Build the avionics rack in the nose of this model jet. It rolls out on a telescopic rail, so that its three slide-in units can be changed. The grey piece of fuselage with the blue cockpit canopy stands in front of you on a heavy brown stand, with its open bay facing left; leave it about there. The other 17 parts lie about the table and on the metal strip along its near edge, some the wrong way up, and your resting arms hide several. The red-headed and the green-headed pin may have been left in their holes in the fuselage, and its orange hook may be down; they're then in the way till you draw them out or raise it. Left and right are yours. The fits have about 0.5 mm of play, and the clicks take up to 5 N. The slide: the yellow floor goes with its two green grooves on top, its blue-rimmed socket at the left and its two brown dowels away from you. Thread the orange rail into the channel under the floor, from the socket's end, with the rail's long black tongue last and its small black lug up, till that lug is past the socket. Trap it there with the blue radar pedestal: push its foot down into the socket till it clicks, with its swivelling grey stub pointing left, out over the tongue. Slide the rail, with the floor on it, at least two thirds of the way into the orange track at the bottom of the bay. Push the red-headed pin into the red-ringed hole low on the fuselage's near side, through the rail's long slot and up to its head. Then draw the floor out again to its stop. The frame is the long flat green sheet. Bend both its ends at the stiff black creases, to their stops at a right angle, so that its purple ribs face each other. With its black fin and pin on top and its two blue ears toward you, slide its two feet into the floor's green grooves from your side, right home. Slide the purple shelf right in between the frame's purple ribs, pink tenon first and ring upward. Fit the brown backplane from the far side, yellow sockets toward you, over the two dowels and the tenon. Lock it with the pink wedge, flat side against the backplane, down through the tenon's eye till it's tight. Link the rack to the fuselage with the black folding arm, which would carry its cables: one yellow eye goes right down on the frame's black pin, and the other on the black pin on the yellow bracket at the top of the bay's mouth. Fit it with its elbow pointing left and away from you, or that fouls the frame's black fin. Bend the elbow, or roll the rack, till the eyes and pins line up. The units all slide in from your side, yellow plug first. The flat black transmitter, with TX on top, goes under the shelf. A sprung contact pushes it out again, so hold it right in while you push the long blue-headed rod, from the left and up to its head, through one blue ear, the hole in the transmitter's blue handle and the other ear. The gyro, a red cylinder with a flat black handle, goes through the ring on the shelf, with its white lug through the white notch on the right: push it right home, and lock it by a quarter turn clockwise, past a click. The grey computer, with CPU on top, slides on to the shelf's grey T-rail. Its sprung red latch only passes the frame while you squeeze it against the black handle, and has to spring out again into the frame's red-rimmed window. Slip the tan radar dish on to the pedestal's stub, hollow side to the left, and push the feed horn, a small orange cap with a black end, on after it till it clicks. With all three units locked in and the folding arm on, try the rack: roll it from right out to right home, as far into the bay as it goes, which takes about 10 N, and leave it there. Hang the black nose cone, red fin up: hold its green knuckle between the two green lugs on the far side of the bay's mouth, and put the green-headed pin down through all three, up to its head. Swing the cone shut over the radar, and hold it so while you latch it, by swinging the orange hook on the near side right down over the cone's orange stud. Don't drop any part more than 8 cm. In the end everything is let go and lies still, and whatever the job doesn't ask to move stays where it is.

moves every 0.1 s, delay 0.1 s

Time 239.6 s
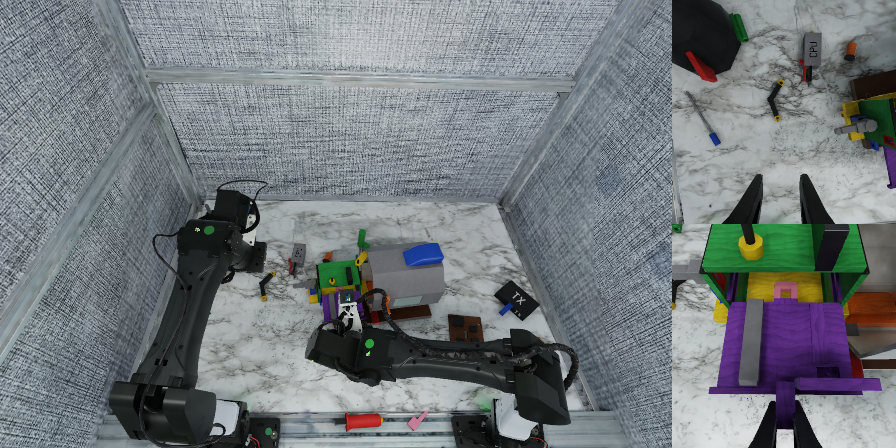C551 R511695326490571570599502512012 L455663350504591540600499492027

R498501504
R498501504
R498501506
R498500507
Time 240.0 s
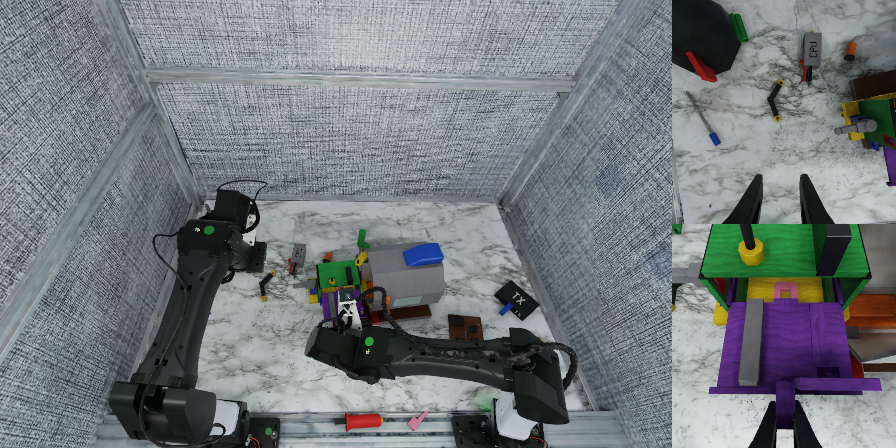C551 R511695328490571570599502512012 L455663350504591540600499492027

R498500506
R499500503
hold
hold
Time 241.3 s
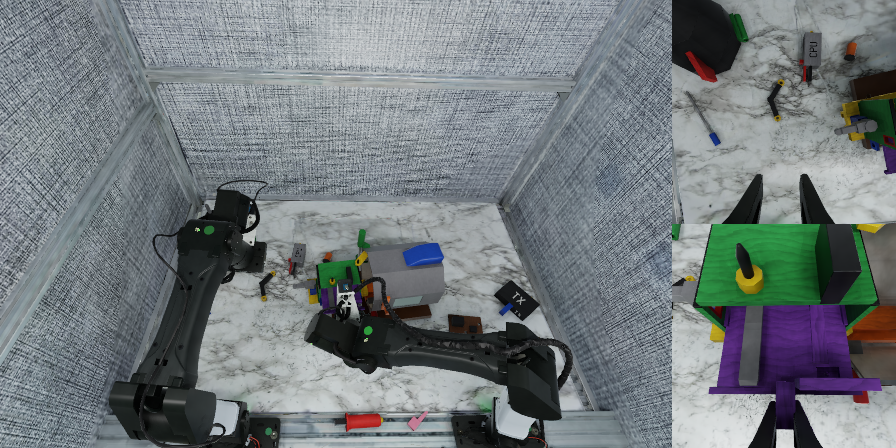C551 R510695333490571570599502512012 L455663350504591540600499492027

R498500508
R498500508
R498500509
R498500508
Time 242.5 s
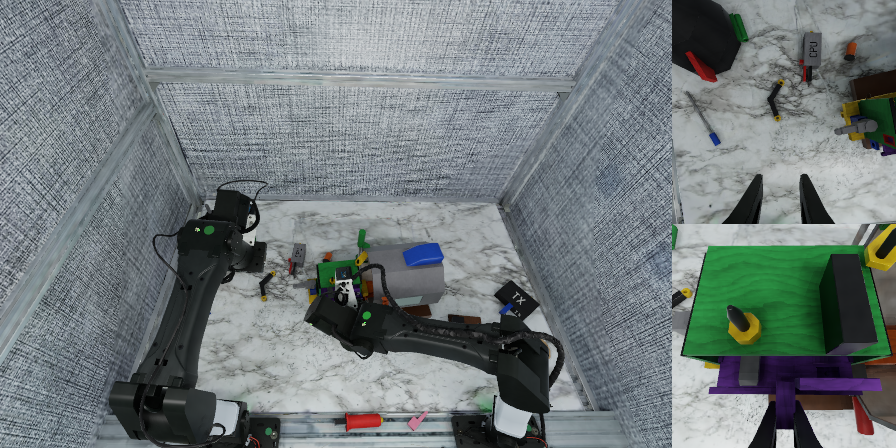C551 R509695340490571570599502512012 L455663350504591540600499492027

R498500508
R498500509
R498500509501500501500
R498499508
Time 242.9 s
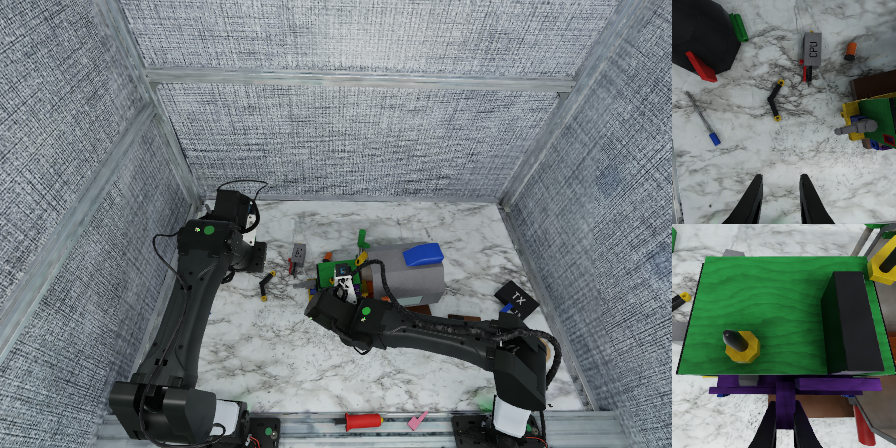C551 R509695343490571570599502512012 L455663350504591540600499492027

R498498507502501501500
R499497507502502501500
R499496508503502502500
R500495509503502502500
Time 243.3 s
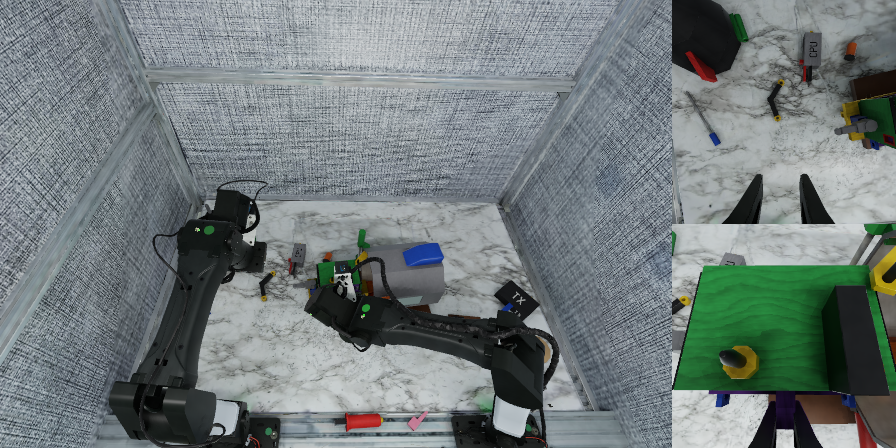C551 R509695344490571570599502512012 L455663350504591540600499492027

R500493511504503503500
R501492513504503503500
R501491514505504504500
R501490516505505504500
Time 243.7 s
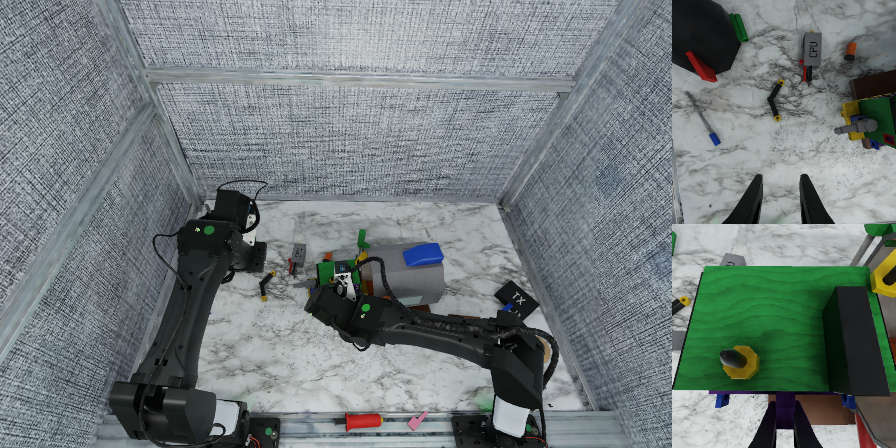C551 R509695344490571570599502512012 L455663350504591540600499492027

R501490516505505504500
R501490516505505504500
R501490516506504504500
R500490516506504504500
R500491515506504504500
R500491515506504504500
R500491515506504504500
R500491515506504504500
R500495507503502502500
R500500500500500500500
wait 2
R500500501500501500516
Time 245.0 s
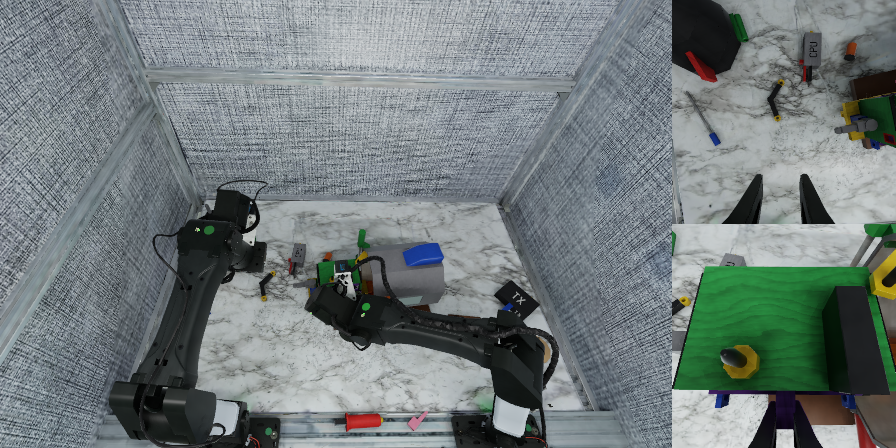C551 R509694345490571570599502512012 L455663350504591540600499492027

R500500501500501500516
R500500500500500500510
R501502497
R501503496
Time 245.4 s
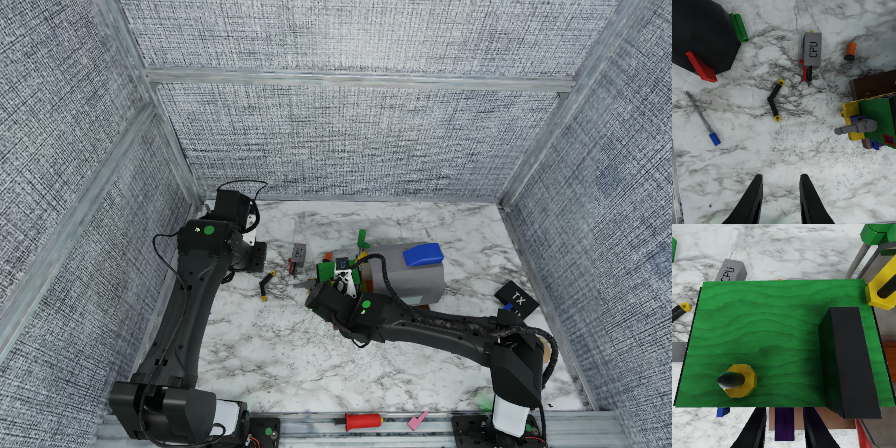C551 R509694346490571570599503511027 L455663350504591540600499492027

R501503496
R502496489
R503489482
R505482477
R505474473
R506473481
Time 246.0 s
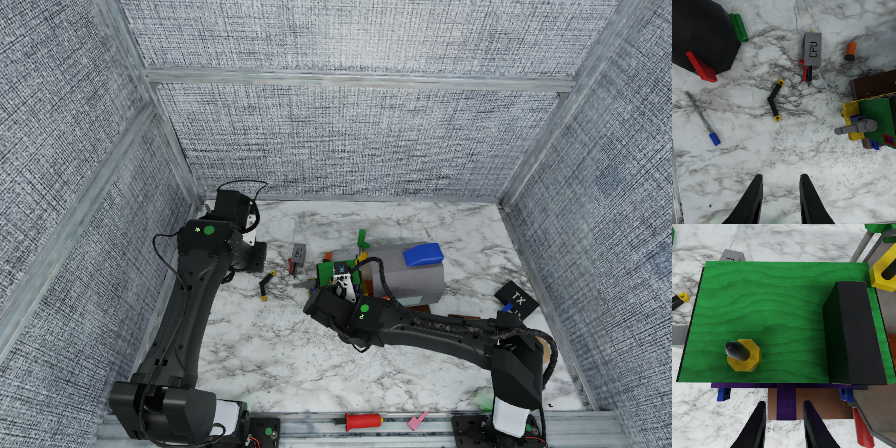C551 R509694341491572569599499513027 L455663350504591540600499492027

R506475491502502502500
R506481497502503502500
R505486498
R504487498
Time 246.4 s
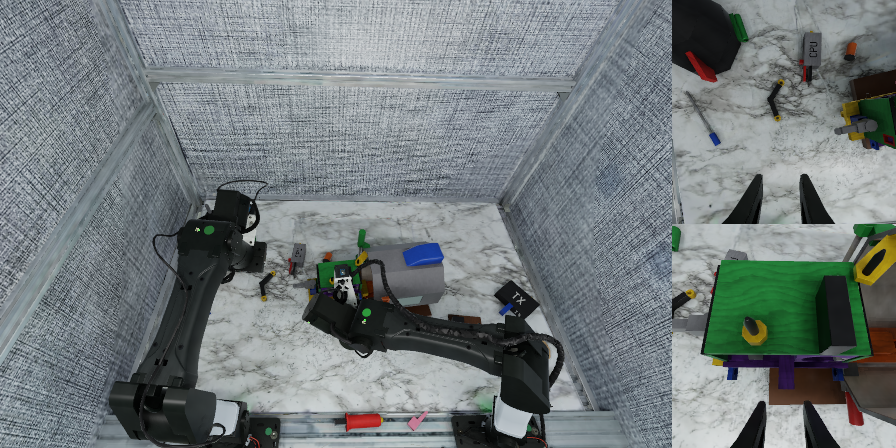C551 R509690339491572569599500512027 L455663350504591540600499492027

R503487498
R502488498
R501489498
R500493498
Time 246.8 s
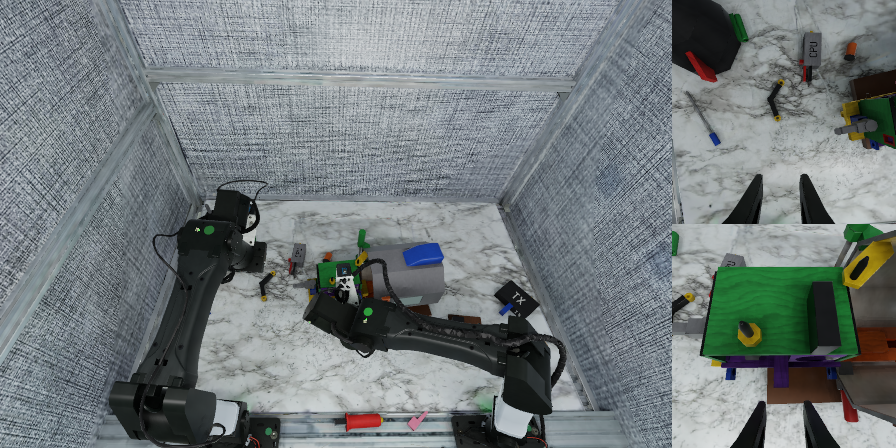C551 R510688339492571570599501511027 L455663350504591540600499492027

R500498499
hold
R500502500
R500502500
R500502500
R500502500
R500502500
R500502500
R500502500
R500502500
R500502500
R500502500
R500502500
R500502500
R500502500
hold
R515487487499498500500
R530471473498497500500
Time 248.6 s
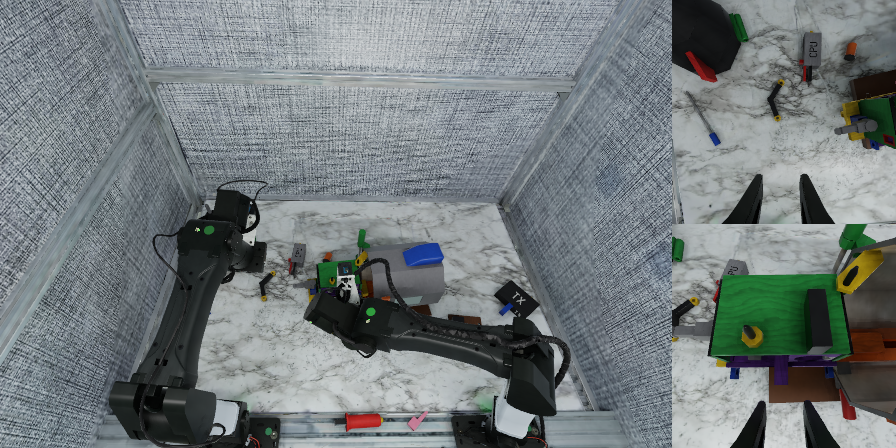C551 R510687338491571570599502511027 L455663350504591540600499492027

R552470467492499500505
R566475469486501501505
R577497476478505499500
R582516480472506496500
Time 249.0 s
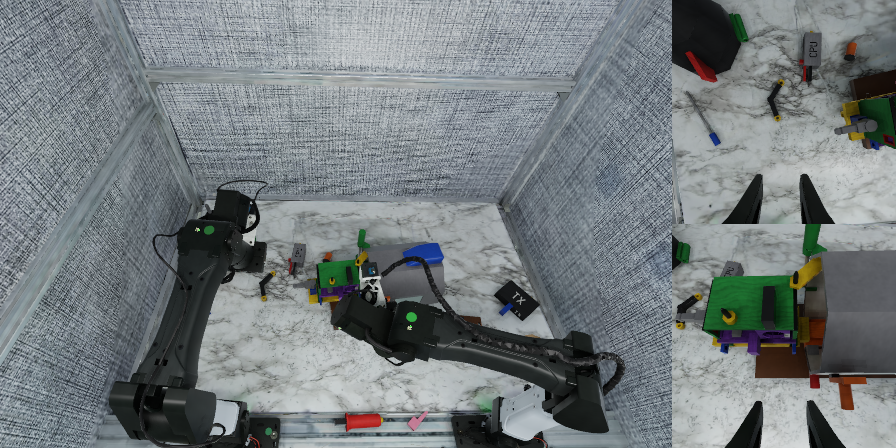C551 R524675331488573567599506512032 L455663350504591540600499492027

R582526480469507495500
R580527476468505496500
R576527475469503497506
R573529475469502497506
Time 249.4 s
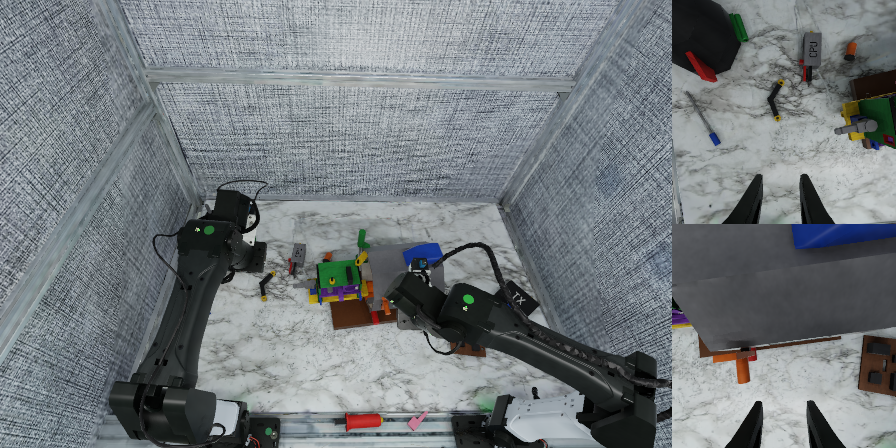C551 R551678329497587549600505498033 L455663350504591540600499492027

R568537476470501497505
R563544477471500497500
R557551480474499498500
R551554484477498499500
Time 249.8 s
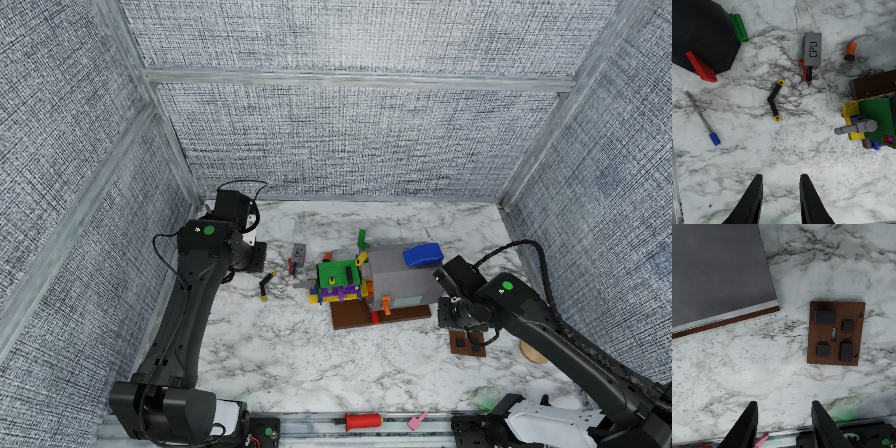C551 R580690325506597522599497484039 L455663350504591540600499492027

R547555490481498500500
R544556496484498500500
R534548500487497501500
R525540501490496501500
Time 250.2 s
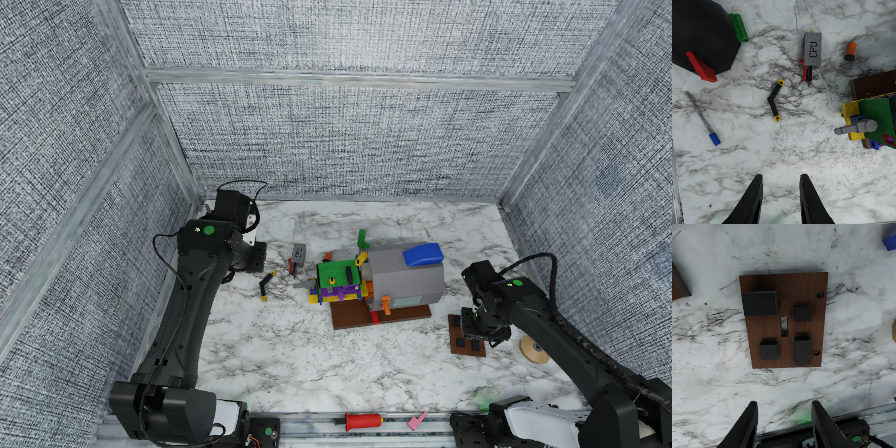C551 R597707323512599503597489479039 L455663350504591540600499492027

R511523502494495503500
R502513500497496503500
R498507497497497503500
R497506494496498503500
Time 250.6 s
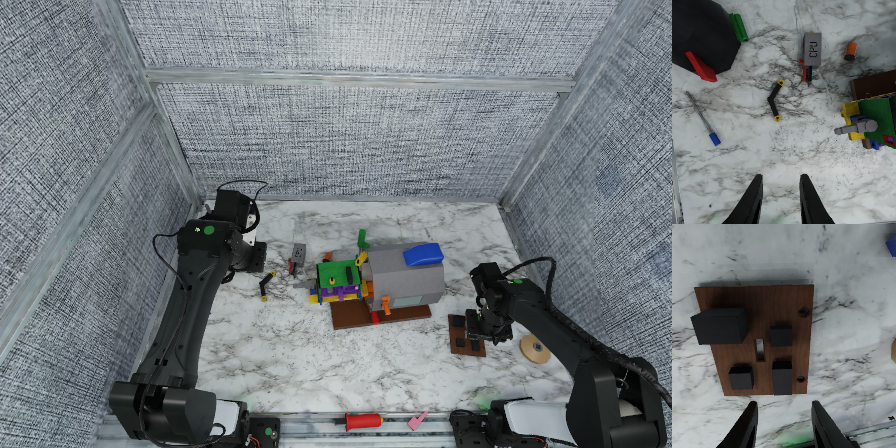C551 R601712325512599502598489482039 L455663350504591540600499492027

R497506492495498503500
R497506491495499503500
R497505492495499503500
R498504493496500502500
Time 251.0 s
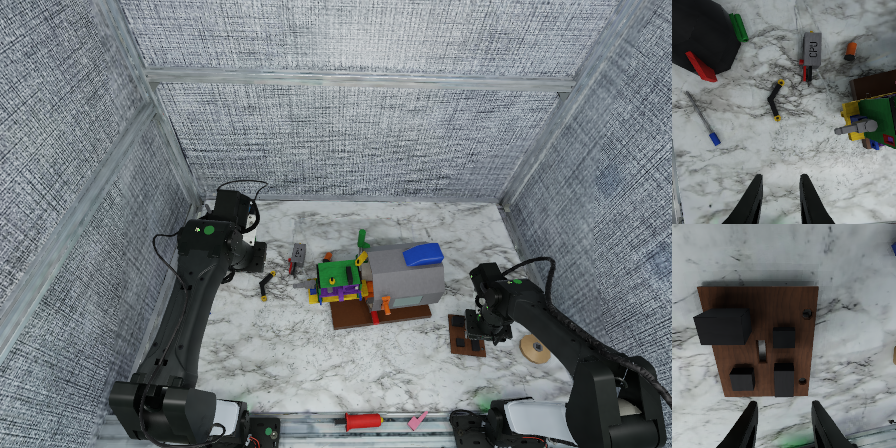C551 R600712325510599501598490484039 L455663350504591540600499492027

R499502495
R499501496
R500500497
hold
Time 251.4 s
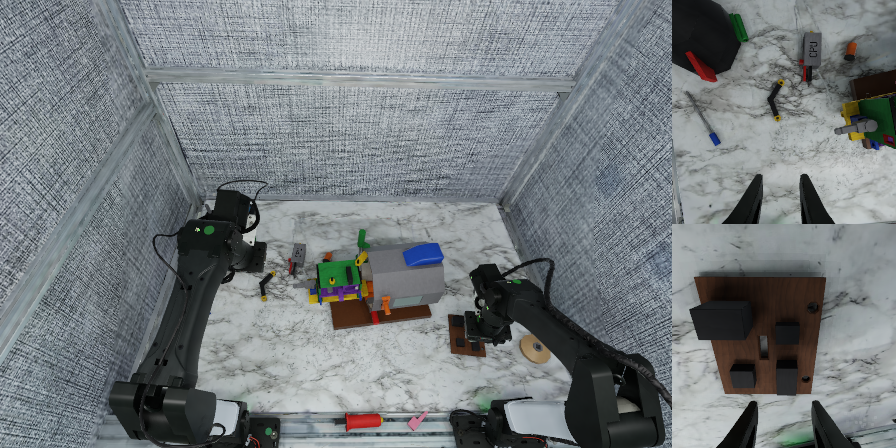C551 R600713324509600499598491484039 L455663350504591540600499492027

hold
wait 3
R501503501
R501506500
R501508500
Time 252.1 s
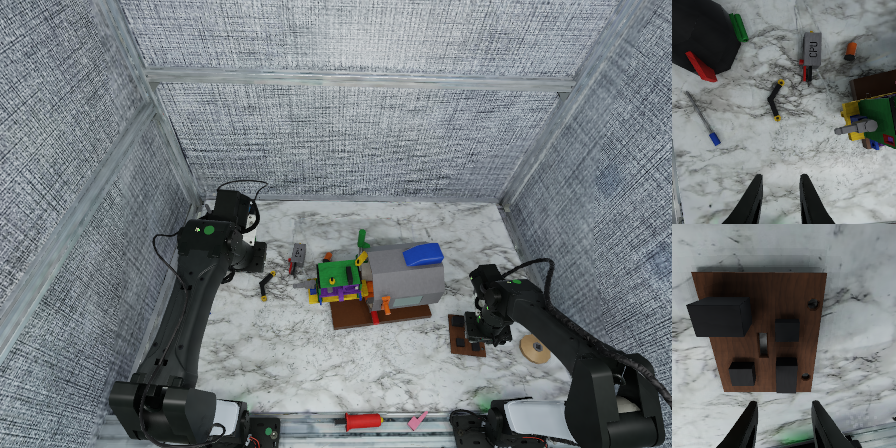C551 R600713323509600498598491484039 L455663350504591540600499492027

R501509502
R501509505
R502509506
R502509506503500500500
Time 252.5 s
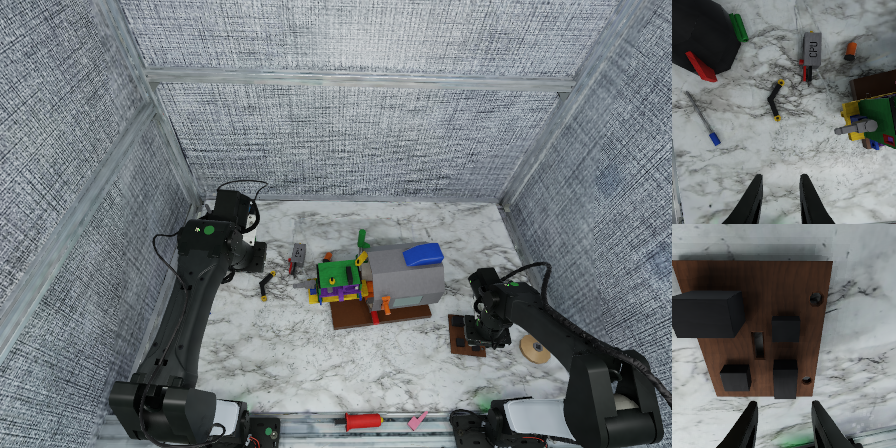C551 R600716322509599496598490484039 L455663350504591540600499492027

R501509506503500500500
R501509506503499500500
R501509506503499500500
R501508506503499500500
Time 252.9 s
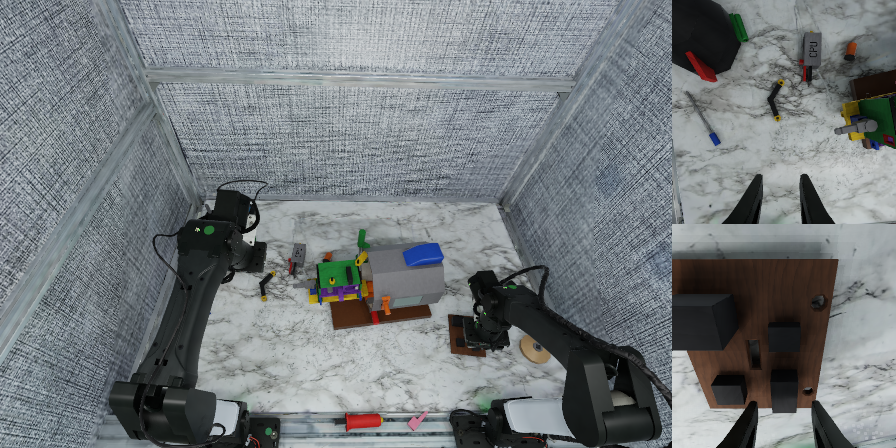C551 R601719322509600496598490483039 L455663350504591540600499492027

R501508506503499500500
R501506507
R500504506
R500501506503500500461
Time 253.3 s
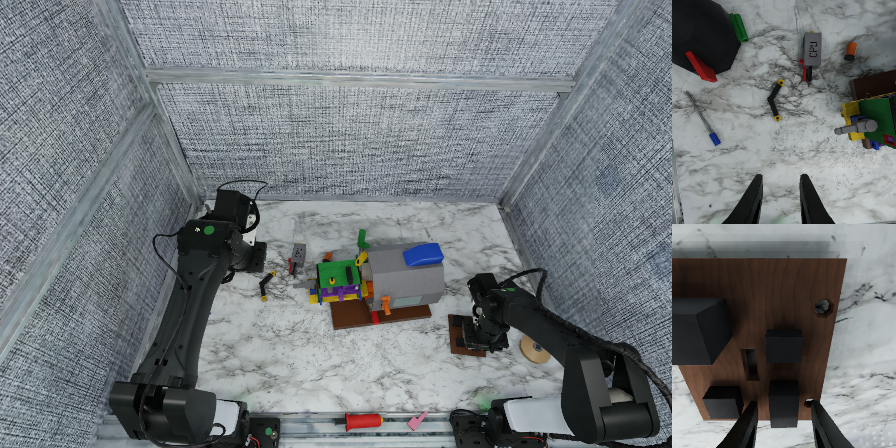C551 R601721322509600497598490484039 L455663350504591540600499492027

R500500505502500500461
R500500505502500500483
R500500505502500500483
R500500504502500500483
R500500504
R500500503
R500500503
R500500503
R500500503
R500500502
R500500502
R500500502
R500500502
R500500502
R500500502
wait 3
